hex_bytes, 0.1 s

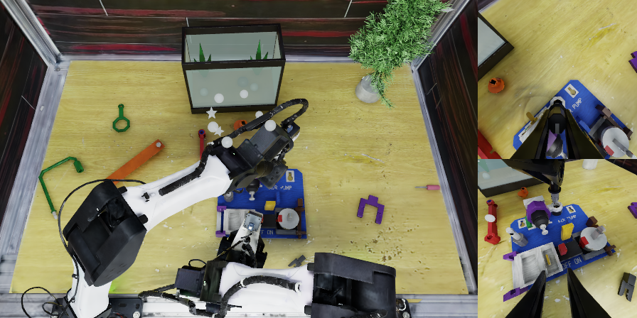R 35 796 172, 27 60 75, 94 1 -34, 31. L 95 759 339, 42 81 41, 70 0 -71, 19. Camera 857, 1 91 42, 100 -1 0

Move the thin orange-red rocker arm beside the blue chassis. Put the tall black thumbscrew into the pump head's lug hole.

800800800800800800A638078017FE800800800DC4
